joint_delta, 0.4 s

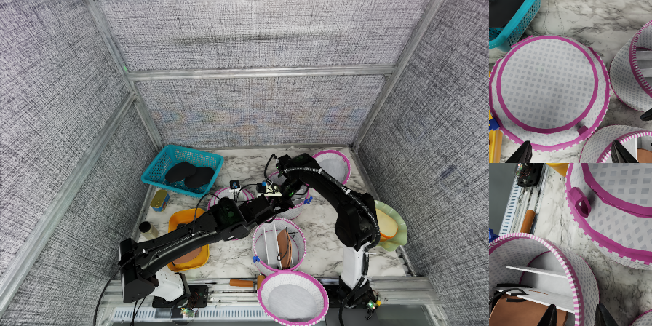R joints 28 115 103 -85 -44 -70, 264 -35 171, -40 56 -72, 92 19 -35, 28. L joints -62 84 84 -71 -37 -66, 232 81 240, 65 5 -76, 14 -99 6, 61. Camera -104 47 903, 64 2 -77, 0 -100 -2

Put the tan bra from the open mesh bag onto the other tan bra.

R581536554464556258501 L326525541459557611501
